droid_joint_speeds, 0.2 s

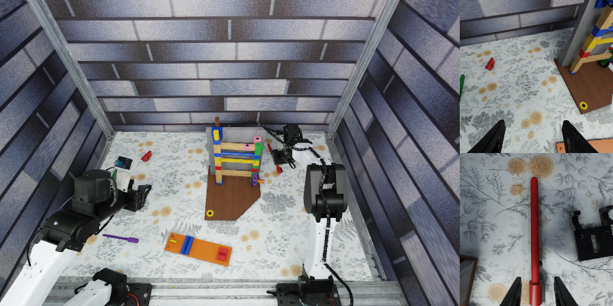R joints 2 122 94 -33 -3 -8, 524 -278 58, 48 8 -88, 19 -98 1, 36. L joints -17 46 55 -43 1 1, 258 226 262, 79 -25 -57, -30 -95 0, 60. Camera -122 -53 875, 64 0 -77, 0 -100 0

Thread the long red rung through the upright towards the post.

[0.00, 0.02, 0.01, 0.01, 0.00, 0.00, 0.61, 0.00, 0.00, 0.00, 0.00, 0.00, 0.00, 0.35]
